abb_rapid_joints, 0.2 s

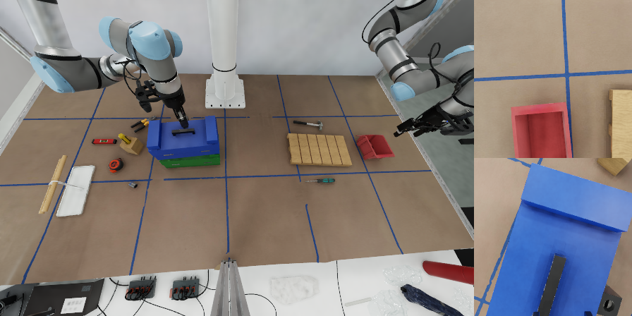R joints 44 -49 116 -123 118 124, 443 -170 278, 0 0 -100, -93 -37 0, 47. L joints -89 -91 -95 -90 -133 -2, 510 807 241, 3 4 -100, -6 -100 -4, 88. Camera 856 -3 807, -42 7 -91, 6 100 5
T_ROB_R: MoveAbsJ [43.6,-48.9,116.4,-122.7,118.0,123.7], vmax, fine, tool0;
T_ROB_R: g_MoveTo 46.7;
T_ROB_L: MoveAbsJ [-88.8,-91.2,-95.1,-89.5,-133.2,-2.2], vmax, fine, tool0;
T_ROB_L: g_MoveTo 87.6;

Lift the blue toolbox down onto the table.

T_ROB_R: MoveAbsJ [43.6,-51.1,112.4,-116.5,118.2,141.1], vmax, fine, tool0;
T_ROB_R: g_MoveTo 46.2;
